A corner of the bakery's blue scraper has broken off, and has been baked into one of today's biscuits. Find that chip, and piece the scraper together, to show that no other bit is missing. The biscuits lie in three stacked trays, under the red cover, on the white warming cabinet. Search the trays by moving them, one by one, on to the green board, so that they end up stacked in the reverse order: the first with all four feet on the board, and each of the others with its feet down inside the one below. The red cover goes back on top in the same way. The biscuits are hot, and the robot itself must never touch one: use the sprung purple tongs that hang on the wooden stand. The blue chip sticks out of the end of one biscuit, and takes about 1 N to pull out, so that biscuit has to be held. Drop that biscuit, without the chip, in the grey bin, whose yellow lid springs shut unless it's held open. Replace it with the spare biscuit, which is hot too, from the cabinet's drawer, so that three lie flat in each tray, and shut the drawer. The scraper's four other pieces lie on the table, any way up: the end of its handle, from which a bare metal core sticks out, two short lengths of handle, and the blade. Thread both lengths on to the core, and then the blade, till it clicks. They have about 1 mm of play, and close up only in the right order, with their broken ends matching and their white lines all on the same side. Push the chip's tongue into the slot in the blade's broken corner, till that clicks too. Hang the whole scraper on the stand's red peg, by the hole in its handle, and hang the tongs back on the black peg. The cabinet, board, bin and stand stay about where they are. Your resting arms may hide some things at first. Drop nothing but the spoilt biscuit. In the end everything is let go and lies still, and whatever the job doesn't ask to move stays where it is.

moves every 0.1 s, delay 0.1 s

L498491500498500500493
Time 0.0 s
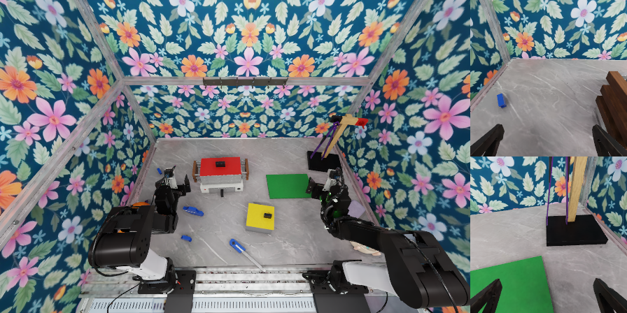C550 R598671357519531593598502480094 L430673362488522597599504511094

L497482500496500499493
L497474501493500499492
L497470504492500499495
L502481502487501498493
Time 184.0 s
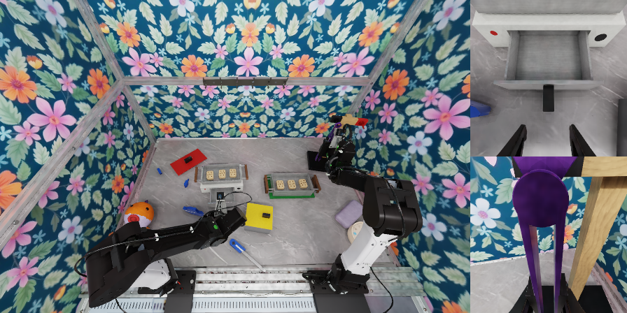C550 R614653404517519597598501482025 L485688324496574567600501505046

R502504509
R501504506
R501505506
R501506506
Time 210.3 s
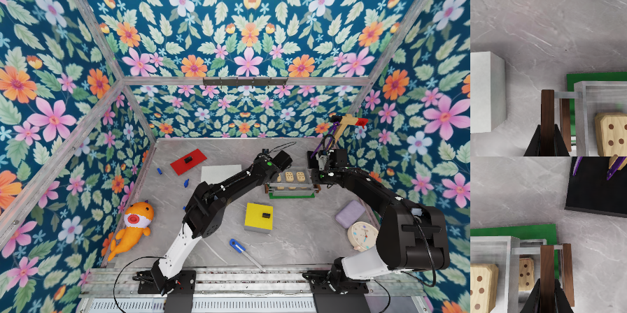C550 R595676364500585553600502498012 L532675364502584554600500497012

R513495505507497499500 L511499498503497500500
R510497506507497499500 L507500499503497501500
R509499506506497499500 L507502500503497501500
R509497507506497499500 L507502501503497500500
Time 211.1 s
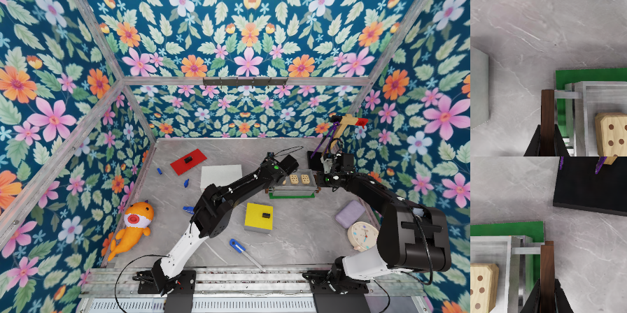C550 R601679363500584554600502498012 L538679363502584554600500498012

R504503506504498499500 L501507501503498501500
R504501506504498499500 L501504501503498500500
R504497506504498499500 L501501501503498500500
R504496506504498499500 L501500501503498500500
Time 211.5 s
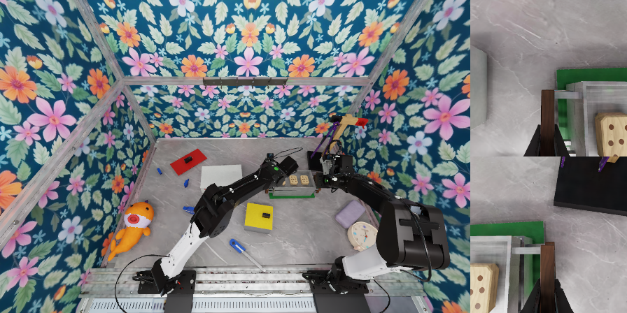C550 R601682364499584555600502499012 L538681363501584554600500498012

R504495505503498499500 L501499501503498500500
R504495505503499499500 L501499501503498500500
R504495505503499499500 L501499501503498501500
R504495505503499499500 L501499501503498501500
R504495505503498499500 L501499501503498501500
R504495505503498499500 L501499501503498501500
R503496505503499499500 L501499501503498501500
R502495505503499499500 L500498501503498501500
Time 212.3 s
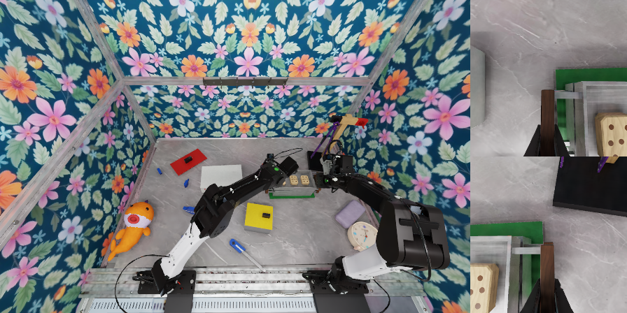C550 R601682364499583555600501499012 L538681363501584555600499498012

R502496505503499500500 L499497502503499501500
R502496505503499500500 L499497502
R502496504 L499498501
R502496504 L499498501
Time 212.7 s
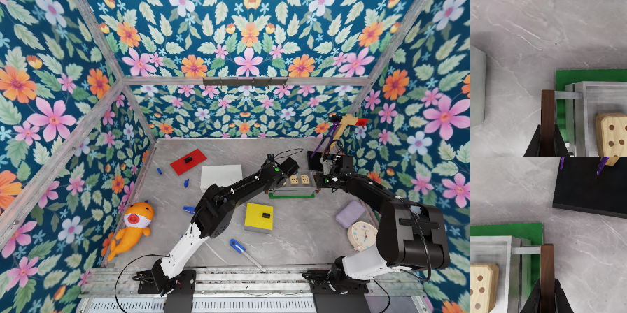C550 R601681364499583556600501500012 L538681363501583555600500499012

R502497503 L499498501
R502497503
R501497503
R502497503 L499498500
R502497503
R502497503
R501497503
R501497502
R501498502
R501498502
R501498501
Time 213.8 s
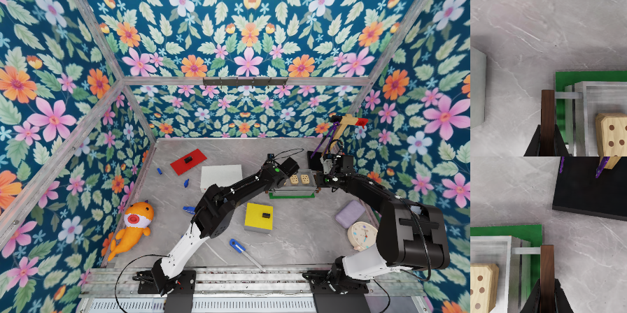C550 R601681365500582557600501500012 L538681363501582557600500500012

R501498501 L498499500
R500498502 L498499500
R500497502 L498498500
R500500501 L498501500
R500503501 L498504499
R500504501 L498505499
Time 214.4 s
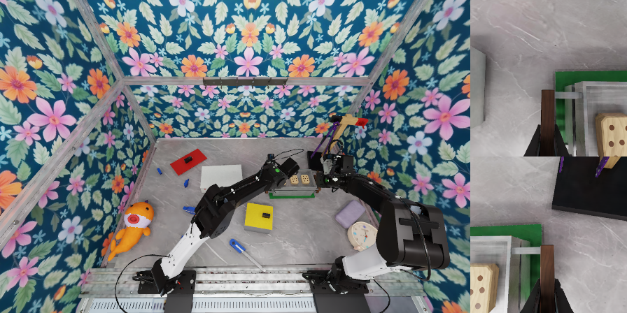C550 R602681364500582557600501500012 L539681363501582557600500500012

R500504501 L498506500
R500504502 L498505500
R500503502 L498504500
R500502501 L498503500
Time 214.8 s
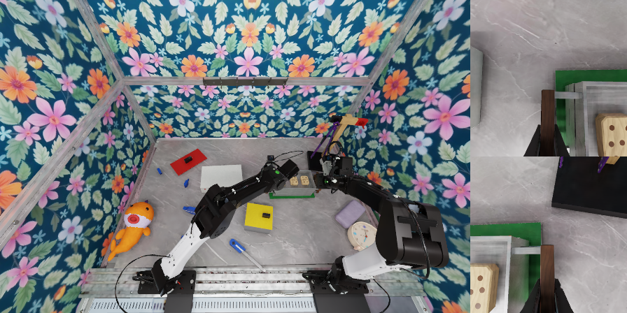C550 R602683364500582557600501500012 L539683363500582557600500500012

L497502500
L497502500
L497502499
L497502499
L497502499
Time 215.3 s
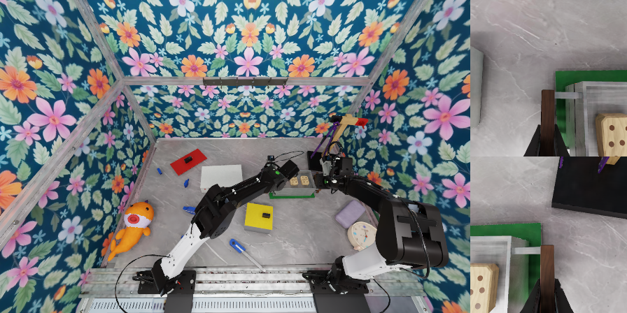C550 R602684364500582557600501500012 L539683363500581558600500500012

R500501500500500500516 L497502499498500500517
R500501500500500500516 L497502499498500500517
R500501500499500500510 L498502498498501500511
R499502498 L499501498
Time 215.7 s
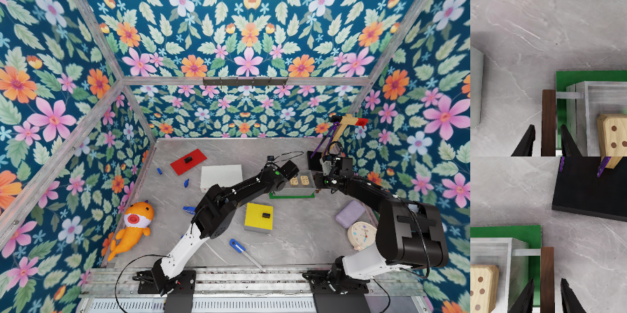C550 R602683365500581558600500501027 L538684363500581558600500500028

R499503498 L499501498
R499502498 L499499498
R499502498 L499499498
R499502498 L499499498
R499502498 L499499498
R499502498 L499499498
R499502498 L500499497
R499501498 L500499497
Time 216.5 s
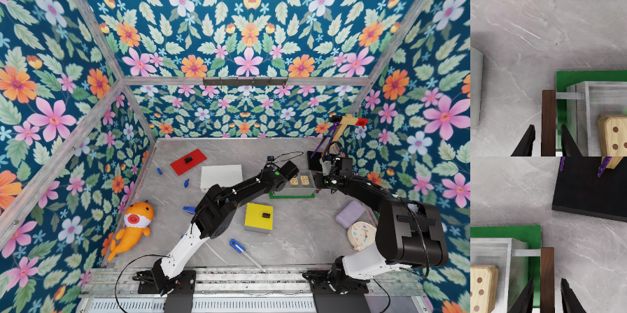C550 R602684365500581558600500501027 L538684363500581558600501500028

L500499497
L500499498
L500499497
L500499497
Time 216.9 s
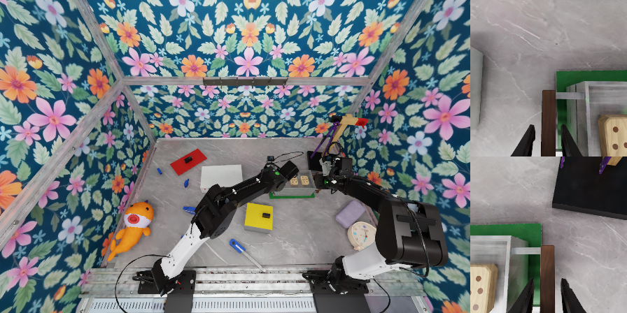C550 R602684365499582557600500501027 L538684363500581558600501500028

L500499497
R501498501 L500499497
R501498501 L500499497
R501498501 L500499497
R500498501 L500499497
R500498501 L500499497
R500498501 L500499497
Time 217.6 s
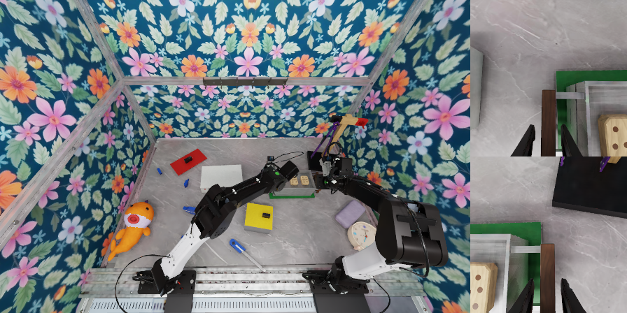C550 R602684364499582557600500501027 L538684363500581558600501500028

R501498501 L500499497
R501498501 L499499498
R500498501
R500498501
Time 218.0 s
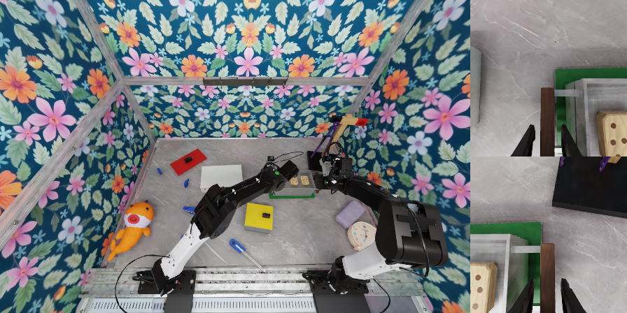C550 R602684364499582557600500500027 L539684362501582557600500499028

R500498501
R501498501
R500498501
R500498501
R500487501 L499489500
R501476501 L499479500
R501466501501500500505 L500468501
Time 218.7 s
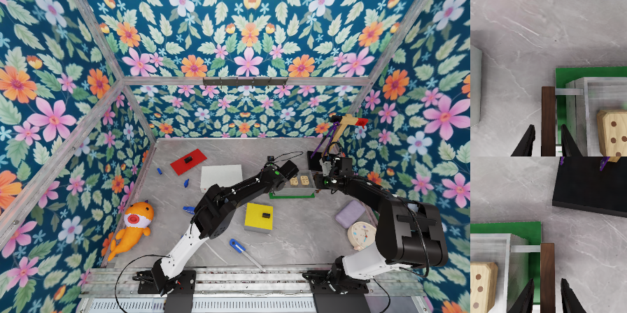C550 R602684364499583556600501500027 L538683362500583556600501499028

R500459501502500500505 L502461503
R499458498 L498461504501499499506
R499460495 L493466504501499500506
R496467489502499500500 L482476505501501502507
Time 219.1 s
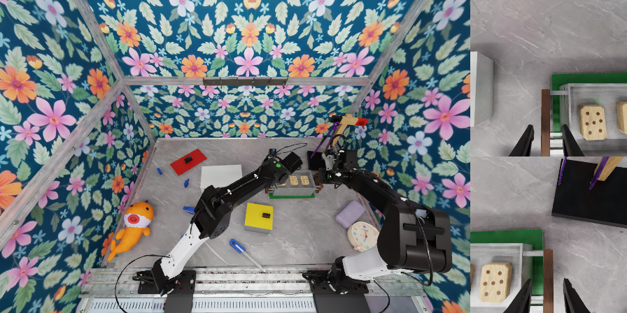C550 R602673366499582557600500500032 L539670363503582558600498498032

R492473486 L474482506501503502500
R489480483503498500505 L465486509503506500500
R488486483504497501505 L464488514507508497500
R489493485504497501500 L476491516508507495500
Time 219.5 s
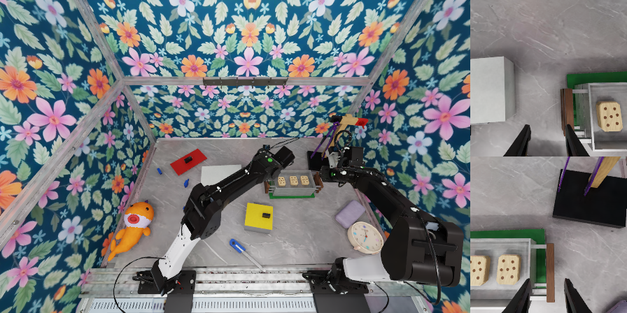C550 R601666363499581559600500501035 L528666362500583556600503496037

R488498485503497501500 L482494520510509493500
R487498487504497501500 L484497522510510492500
R485497488505497501500 L479501519509511493500
R486495489507497501500 L475497523511511493506
